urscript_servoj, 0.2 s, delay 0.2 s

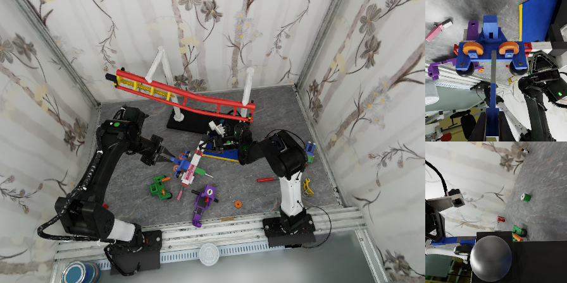R joints 24 117 50 62 -66 66, 332 10 134, 1 100 -5, 33 -5 -94, 19. L joints -15 87 85 -79 42 -69, 243 128 236, -7 -65 -76, 78 -51 37, 14. Camera -129 -4 961, 50 -3 -86, -10 -99 -2
servoj([0.4134, 2.0440, 0.8744, 1.0781, -1.1474, 1.1452]) # right
rq_move(204) # right
servoj([-0.2624, 1.5199, 1.4779, -1.3764, 0.7268, -1.2060]) # left
rq_move(218) # left

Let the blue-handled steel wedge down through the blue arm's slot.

rq_move(245) # right
servoj([-0.2747, 1.5389, 1.4115, -1.2986, 0.7422, -1.2270]) # left
rq_move(255) # left
